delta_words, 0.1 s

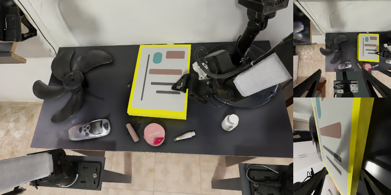R 54 651 312, -70 68 23, 68 73 -9, 76. L -331 292 306, 5 86 50, 100 -1 -8, 92. Camera 715, -11 91 41, 99 12 0

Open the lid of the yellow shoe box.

R left 5 down 5 away 1 cw 1 tipright 1 close 1 L right 0
